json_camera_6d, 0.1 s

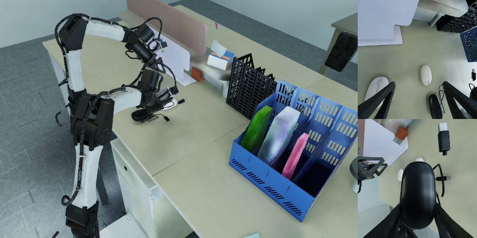R -102 -79 1225, 12 1 99, 34 94 -6, 60. L -93 -242 1413, 64 62 45, 38 25 -89, 93. Camera 911, 0 -75 -67
{"right": {"position": [-0.102, -0.079, 1.225], "rotation": [0.931, -0.348, -0.110, 0.344, 0.937, -0.056], "gripper": 0.060}, "left": {"position": [-0.093, -0.242, 1.413], "rotation": [0.663, -0.745, 0.074, 0.384, 0.253, -0.888], "gripper": 0.093}}

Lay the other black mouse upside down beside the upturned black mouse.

{"right": {"position": [-0.132, -0.028, 1.232], "rotation": [0.855, -0.517, 0.041, 0.492, 0.782, -0.383], "gripper": 0.020}, "left": {"position": [-0.150, -0.235, 1.484], "rotation": [0.863, -0.506, 0.014, 0.342, 0.563, -0.753], "gripper": 0.094}}
